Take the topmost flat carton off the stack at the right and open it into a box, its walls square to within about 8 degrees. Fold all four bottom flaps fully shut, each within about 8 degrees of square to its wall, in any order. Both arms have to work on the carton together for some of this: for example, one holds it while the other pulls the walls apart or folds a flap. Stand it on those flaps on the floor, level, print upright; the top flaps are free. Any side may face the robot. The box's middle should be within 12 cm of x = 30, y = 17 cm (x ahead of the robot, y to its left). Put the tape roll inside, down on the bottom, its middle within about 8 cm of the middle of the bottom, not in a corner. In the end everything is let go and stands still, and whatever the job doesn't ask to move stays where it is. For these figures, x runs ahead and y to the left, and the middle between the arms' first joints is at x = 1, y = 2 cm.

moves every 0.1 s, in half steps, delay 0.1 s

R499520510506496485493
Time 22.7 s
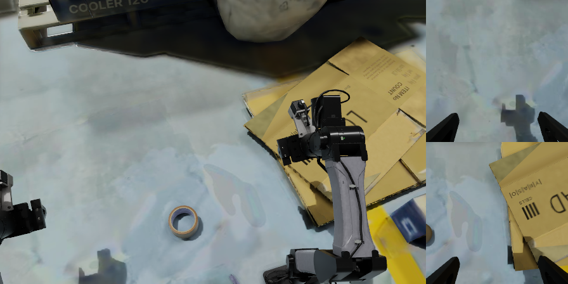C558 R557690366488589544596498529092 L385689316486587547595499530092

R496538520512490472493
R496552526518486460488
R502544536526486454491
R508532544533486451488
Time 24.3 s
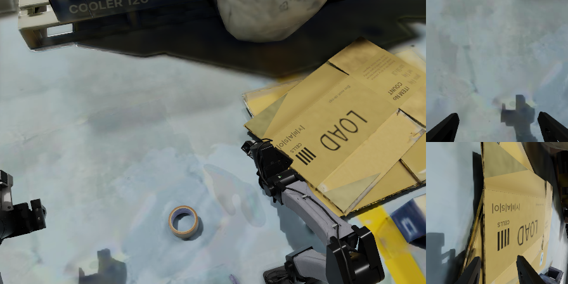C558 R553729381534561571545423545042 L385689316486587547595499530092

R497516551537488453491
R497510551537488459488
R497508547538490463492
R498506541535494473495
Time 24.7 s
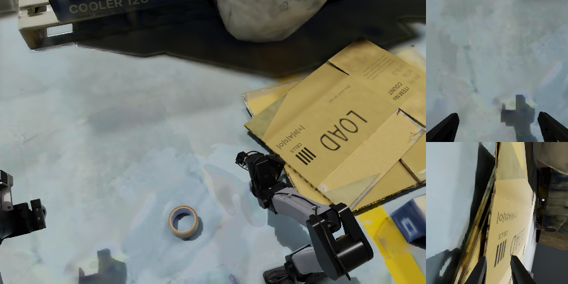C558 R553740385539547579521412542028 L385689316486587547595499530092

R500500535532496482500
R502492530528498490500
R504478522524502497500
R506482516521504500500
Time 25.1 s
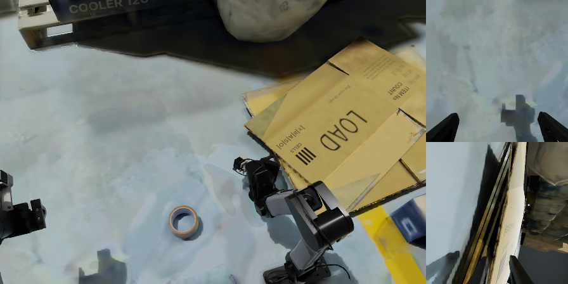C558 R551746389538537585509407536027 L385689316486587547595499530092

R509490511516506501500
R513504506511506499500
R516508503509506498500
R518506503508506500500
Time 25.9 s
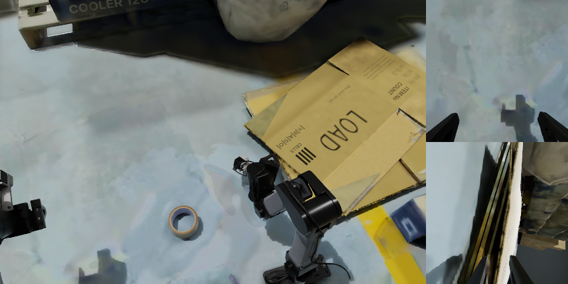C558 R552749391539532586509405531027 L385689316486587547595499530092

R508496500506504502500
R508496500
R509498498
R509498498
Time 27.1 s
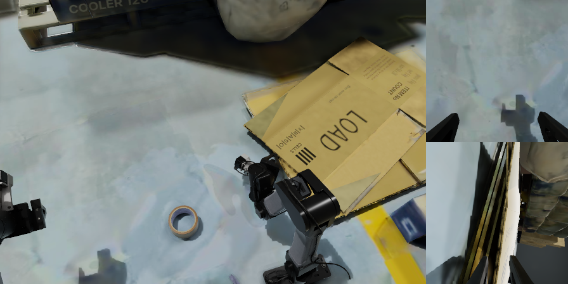C558 R553749392540530586510405529027 L385689316486587547595499530092

R512496531
R505492541
R491488537502492501500
R487488536502490501500
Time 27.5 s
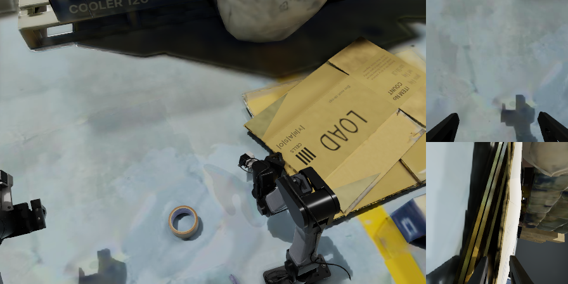C558 R558749394545531584510405529027 L385689316486587547595499530092

R485490535501488502500
R487490538503490503500
R486490533503490503500
R485490531503490503500
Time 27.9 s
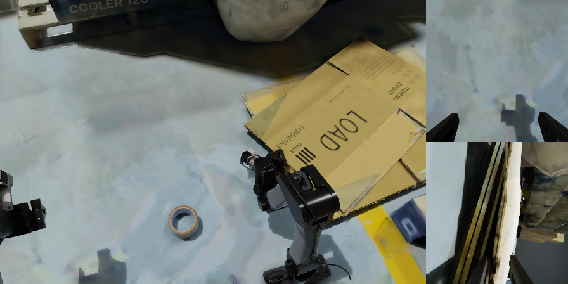C558 R559749396544531584510405529027 L385689316486587547595499530092

R484490533503490503500
R485488535503490503500
R485488535503490503500
R483488528503490503500
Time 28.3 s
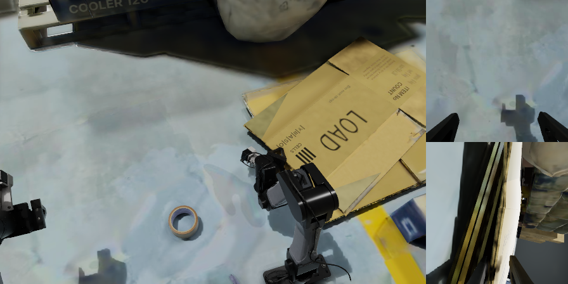C558 R560749398544531584510405530027 L385689316486587547595499530092

R482490524503490503500
R481488523503490503474
R481488522503490503474
R483486522503492503487
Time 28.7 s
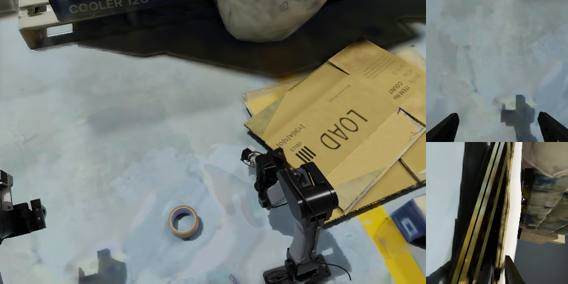C558 R560750399544531585510405529014 L385689316486587547595499530092

R484490518501492502488
R487492517500492500488
R489498509498492499490
R490504505496492499490
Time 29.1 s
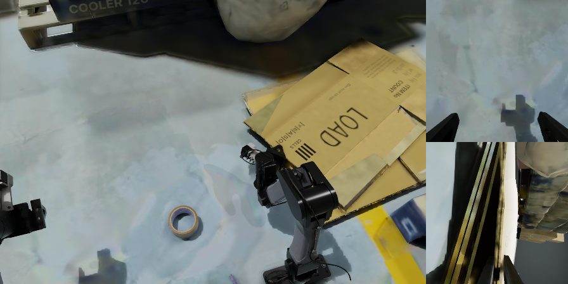C558 R559747401543529586511404526012 L385689316486587547595499530092

R491506503496492499490
R491506502496494499490
R491506502496494499490
R491504502496494499490
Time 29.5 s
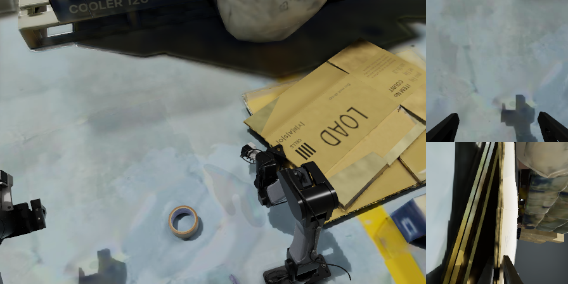C558 R559747401543529586511404526012 L385689316486587547595499530092

R491504502496494499490
R491504502496494499490
R494506500
R494506498
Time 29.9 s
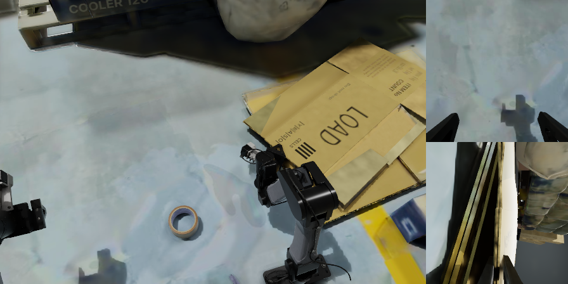C558 R559747402542529586511404527012 L385689316486587547595499530092

R494504498
R496504499
R498504499
R498504499
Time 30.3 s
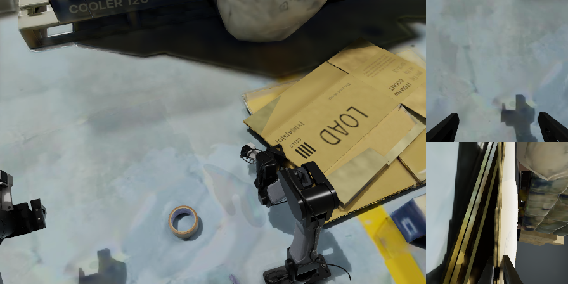C558 R559748402542529586510404527011 L385689316486587547595499530092

hold
hold
R478498491503502503490 L502508528504514507495
R453494482507504506490 L507516554509530513495
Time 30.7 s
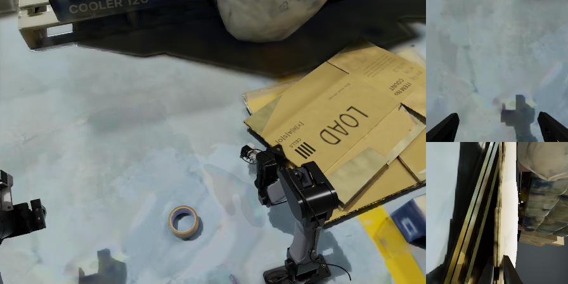C558 R559748402541529586510404528011 L385689316486587547595499530091

R432492476510506507490 L510526578513542520492
R418492467514508510490 L513526591516550524495
R417494465514510510490 L517524597518552524492
R423496463514514510490 L521520598522552525494
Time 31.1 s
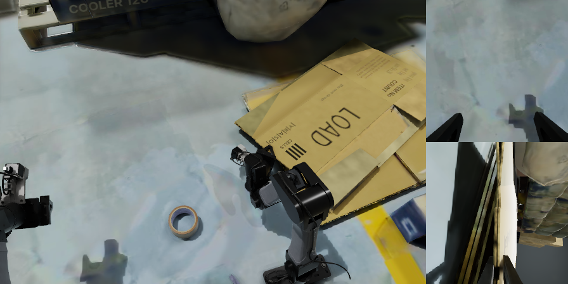C558 R548747400539528588510404526011 L387694325488585552599506513082

R426500461512516510490 L529518594524554526492
R426506459512518510490 L533516591524552526495
R451508467510518507490 L525506572522540519500
R452510465510518507491 L530506569522540519494
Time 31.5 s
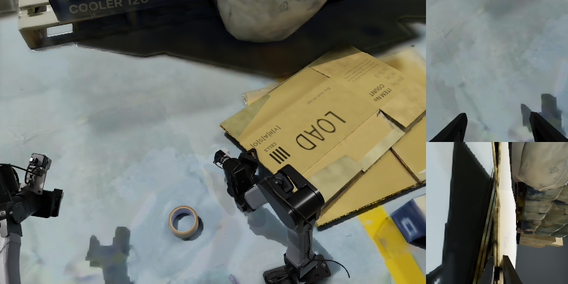C558 R532746395538526589513403523011 L392699337492579561597519488073

R449512462510518507491 L533510570522542519494
R458512465510518507491 L533510558516536515500
R459512463510516507491 L538514561518540518495
R459512463510516507491 L543514565522542519495
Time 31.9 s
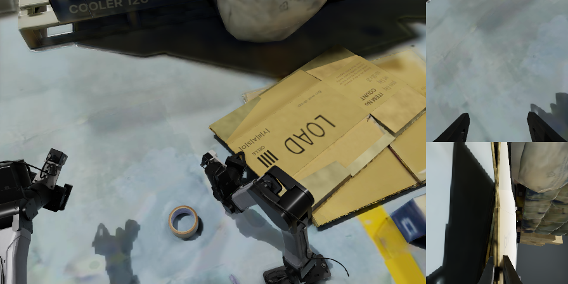C558 R523747393540525588513403522011 L395701344496574567592528474065

R472512467508516507491 L539512553518536516500
R476512468510514507491 L539510551518536516494
R486510471509514505491 L538506547520534516494
R485510473511514505491 L543508546521534514500
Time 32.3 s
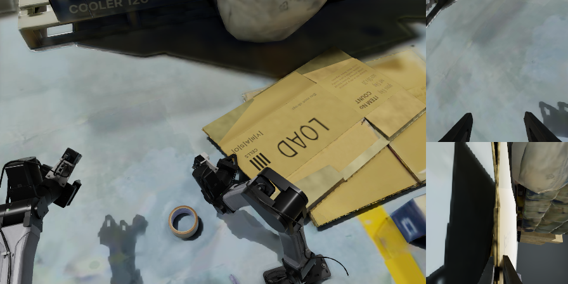C558 R518747391540526588514403522011 L400704349500571571586537464059

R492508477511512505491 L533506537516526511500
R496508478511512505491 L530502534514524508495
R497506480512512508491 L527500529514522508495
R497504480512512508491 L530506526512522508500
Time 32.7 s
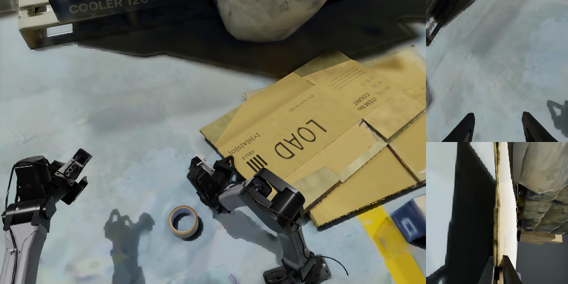C558 R515747390541526587513404523011 L403706353503567575579544457055

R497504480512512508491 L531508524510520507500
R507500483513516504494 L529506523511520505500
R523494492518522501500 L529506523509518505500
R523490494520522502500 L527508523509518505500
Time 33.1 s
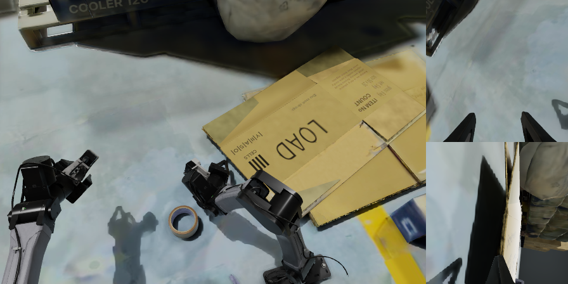C558 R510750387536531588515405527000 L406707355506564576574549453053

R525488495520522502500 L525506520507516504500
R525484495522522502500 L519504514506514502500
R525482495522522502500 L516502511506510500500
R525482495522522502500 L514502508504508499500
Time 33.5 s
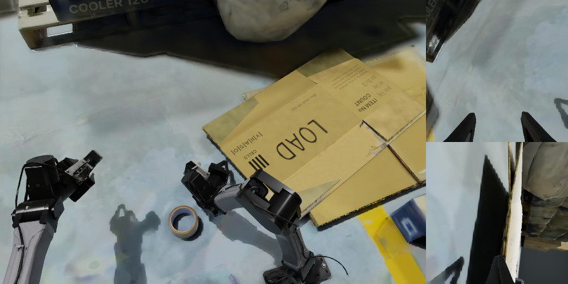C558 R510751387536531588514405528000 L408707356507563577571551451053

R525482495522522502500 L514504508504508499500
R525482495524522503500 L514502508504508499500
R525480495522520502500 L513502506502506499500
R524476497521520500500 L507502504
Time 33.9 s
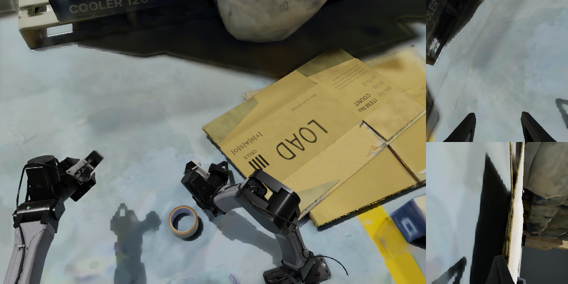C558 R511752387537531587516405527000 L409707357509562578570552451053

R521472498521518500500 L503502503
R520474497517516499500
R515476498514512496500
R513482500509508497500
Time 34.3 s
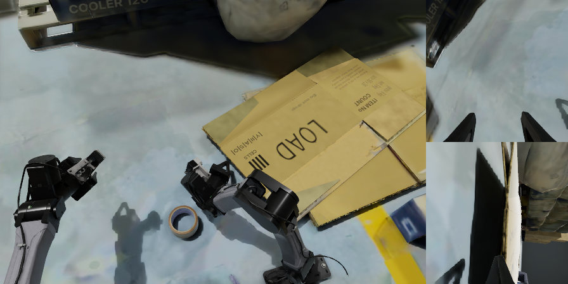C558 R512750387541527587519404521000 L409708357510561578569552450053

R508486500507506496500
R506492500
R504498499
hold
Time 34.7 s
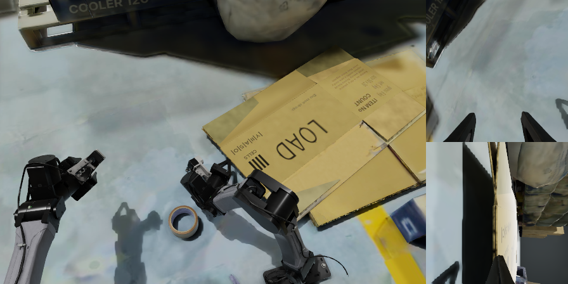C558 R513748387544523587519403516000 L409708357510561578569552450053

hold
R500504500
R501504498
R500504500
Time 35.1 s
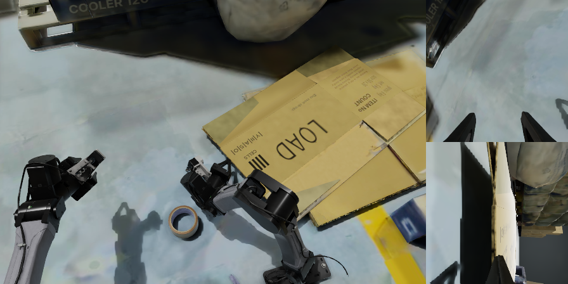C558 R513748387544522587518403516000 L409708357510561578569552450053

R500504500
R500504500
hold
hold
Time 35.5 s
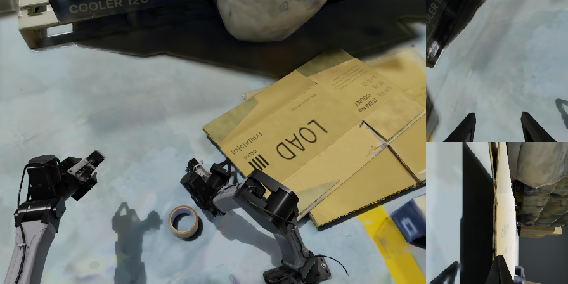C558 R513748387544522587517403516000 L409708357510561578569552450053

hold
R498476485498498501514 L516508511505510506500
R494450471498498501510 L533514522511520512500
R494432463499500502508 L541514529514524517500
R493406460503502505510 L548508535520528518500
R499396460505504506510 L549498538523530519500
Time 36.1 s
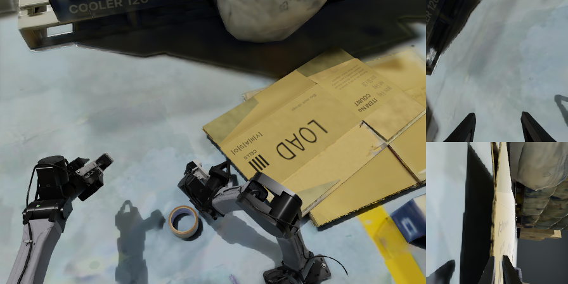C558 R511745383543524587516403519012 L414712359514561578562556445053

R508404459504506501507 L546496535526528518500
R512404466504502514513 L554498535527532521500
R514400475504500528513 L563500535531534524500
R515418484503500526508 L549492531526528518500
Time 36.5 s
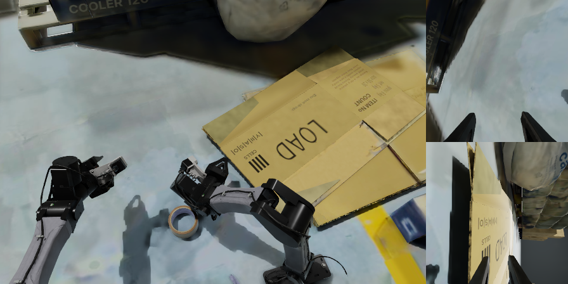C558 R509732379541525588521404518027 L422716363520556580549565442053

R506416485502496536513 L553492526528528519500
R500418485500494542513 L557492527532530520500
R500434485500494535508 L548492521528524517500
R501422484503492540513 L555496518528528517500
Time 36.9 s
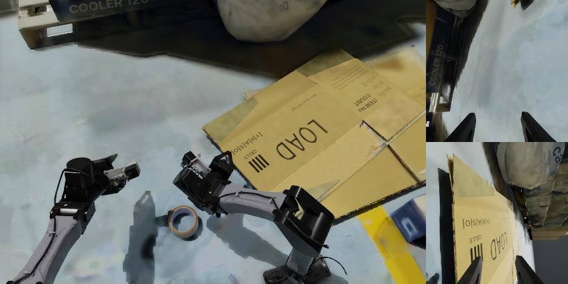C558 R510719377535529589537408515041 L432720366528550582531575442053

R500416479502488544513 L558492517532528520500
R501430482499490537508 L550488515528524517500
R502420478500488542514 L555492510530526517500
R504418474502486544513 L558490509534528518500
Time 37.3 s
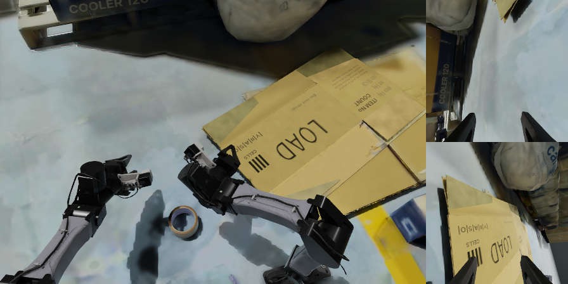C558 R511710376528531591550414514055 L438722367534546582519582446053

R505432476499488537507 L550488508529524515500
R509422471502488542500 L557490504531524515500
R509418469502486544500 L558488501535526517500
R509432471499486537500 L550488500531522513500
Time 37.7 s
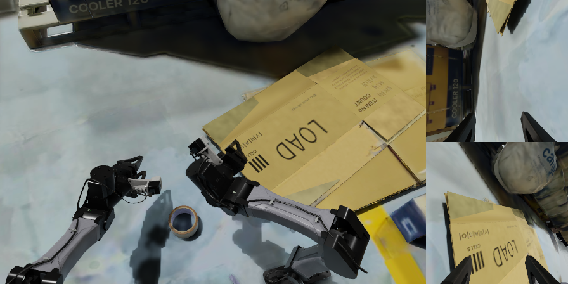C558 R512701373518533592563424515063 L446724366541540582506589454053

R514420467502484542500 L553490497531524513500
R515418463502482544500 L556486494535524515500
R515430465501484538500 L552484494531522513500
R518424461502484542500 L555486489533522514500
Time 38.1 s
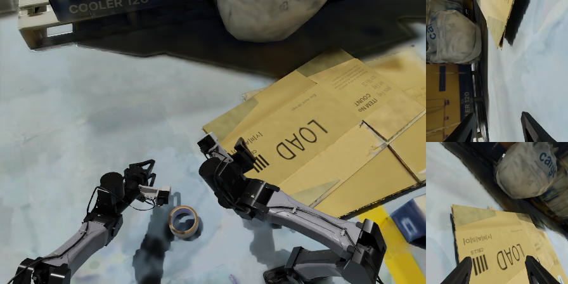C558 R515689369506533594575437517063 L456727364549534580492594466053

R521422458502482544500 L554484487537524515500
R520434460501482538500 L548484487532520512500
R524426455503480540500 L552494507523516507500
R527426450504478543500 L559500528516514503500
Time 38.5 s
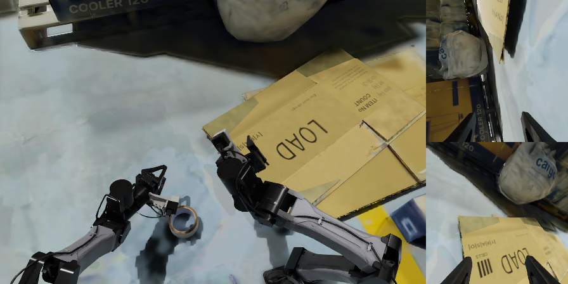C558 R518681365497531595583448520063 L462729362555529579483596476053

R522436454501480538500 L552500534513510500500
R514452467500484529500 L560492545513510498500
R504472478499488518500 L564482550514510496500
R498490485497490512500 L557478546514508496500
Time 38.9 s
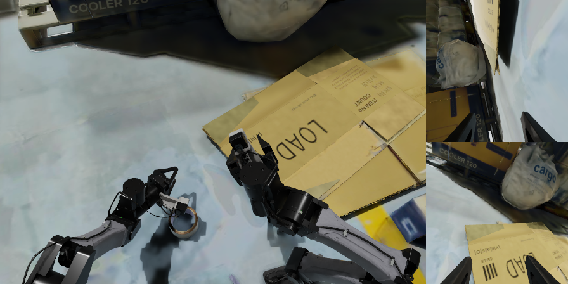C558 R521673360487527596588459523063 L470736365559530575480595477053

R498494487497492510500 L560488545512508495500
R500492487497492510500 L561496547509510497500
R500492487497492510500 L553492545509508497500
R501490488498494508500 L558496542507508496500
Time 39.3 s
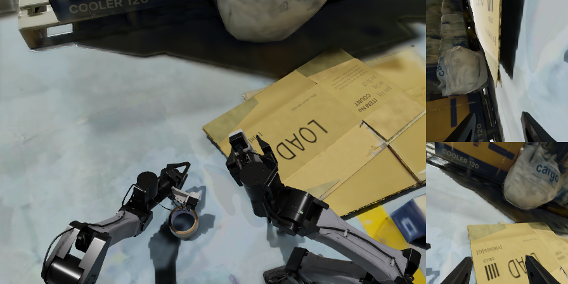C558 R521673360485528595588461526063 L481740372563530572479595479053

R505488491500496506500 L565498542507510496500
R502490494 L557496540507508496500
R501494498 L558508536505508497500
L556512535503506497500
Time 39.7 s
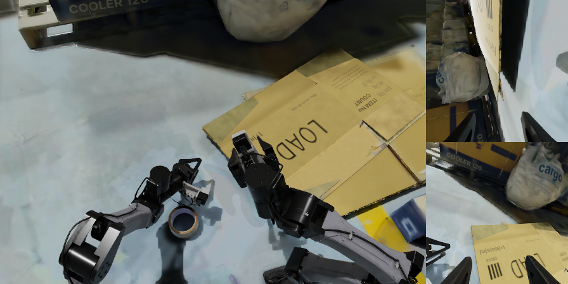C558 R521672358482528594589463527063 L488742376566529570479596481053

L547506533503506497500
L542510527
L536510525
L536510525
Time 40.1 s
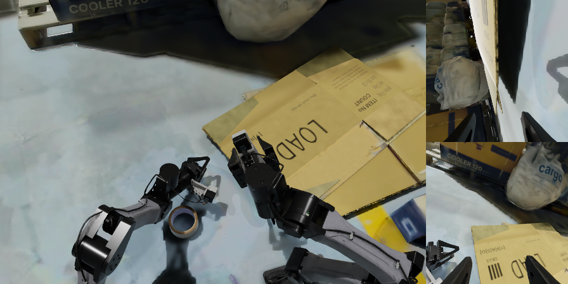C558 R521672358482527594589464527063 L494746380568528568478596482053

L527508521
L522504519
L518500522
L518500522
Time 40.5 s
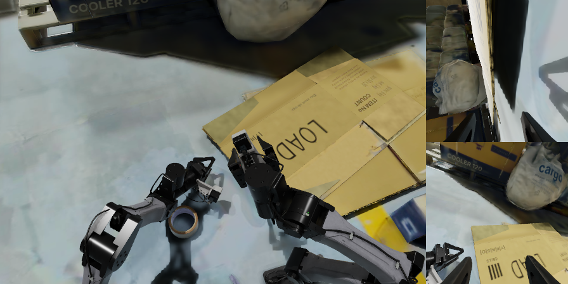C558 R521672358482527594589464527063 L499749382569528567478596483053

L517502520
L517504520
L517502522
L514502523
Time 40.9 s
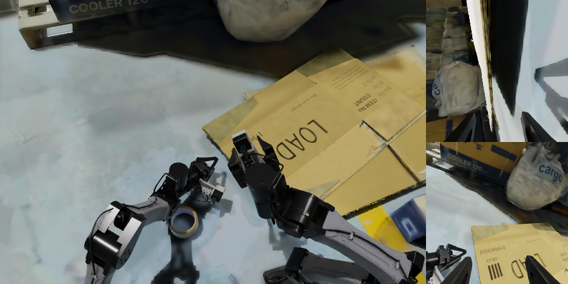C558 R521672358482527594589464527063 L501751382570528566478596483053

L509498519
L506496516501494498500
L504492516501494498500
L504492516501494498500
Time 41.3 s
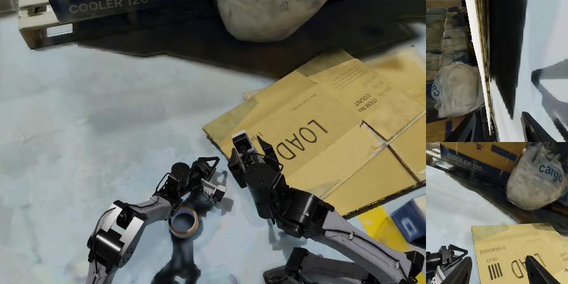C558 R521672358482528594589464528063 L502752383570528566478596483053

L504490516501494498500
L504490516
L503494511
L500504506
L498510501
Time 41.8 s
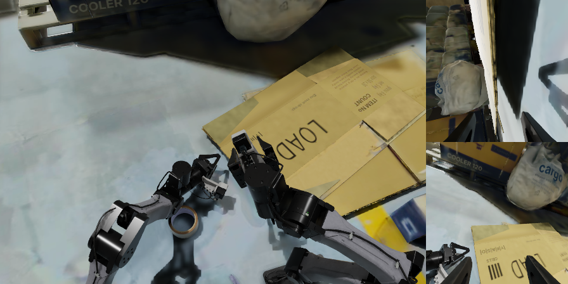C558 R521672358482528594589463528064 L503750385569526568479597485053

L498510499
hold
hold
hold
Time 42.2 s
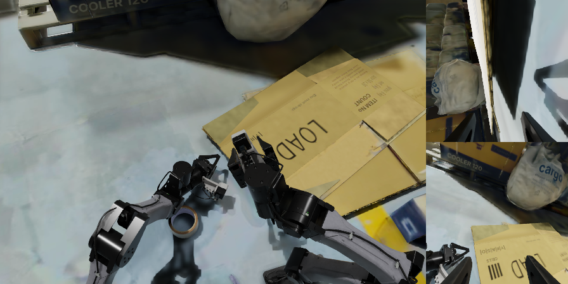C558 R521672358482528594589463528064 L503751385568527568479596482053

hold
L516496515502496499500
L531496530502492499500
L541498539500490500494
L539504537498490501494
